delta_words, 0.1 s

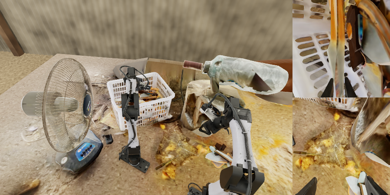R 326 669 500, -35 83 43, 81 4 58, 70. L -43 731 952, 35 68 65, -30 74 -61, 14. Camera 951, 0 67 74, 100 0 0

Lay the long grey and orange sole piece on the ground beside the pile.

R right 0 close 1 L left 4 up 51 near 32 tipaway 4 tipright 1 close 14
